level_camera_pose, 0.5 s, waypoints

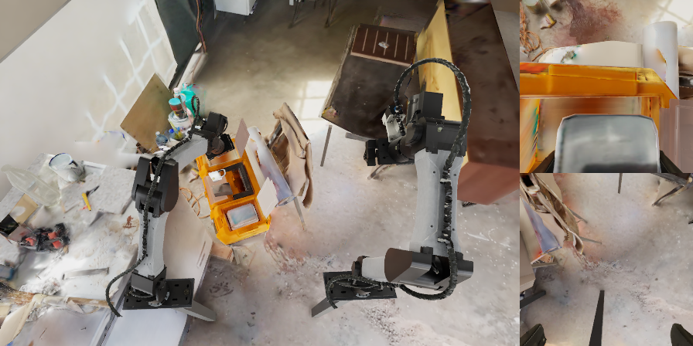R 320 616 429, -1 90 44, 100 -1 3, 93. L -174 879 658, 6 87 49, 91 -25 33, 69. Camera 926, -2 85 53, 100 3 0
R580654357499590544600499503093 L456720415506587549591475533069

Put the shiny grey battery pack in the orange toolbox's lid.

L456725414505589546592478533029
